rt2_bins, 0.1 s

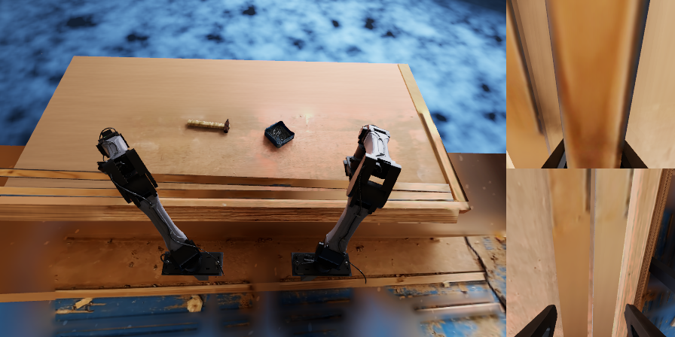R 311 -376 77, -17 -2 -98, -98 -1 18, 62. L 340 510 20, -2 5 -100, 100 -1 -2, 39. Camera -181 41 1003, 50 -2 -86, 0 -100 3

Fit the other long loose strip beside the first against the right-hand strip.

0 128 128 129 129 126 128 82 128 128 128 128 128 128 255
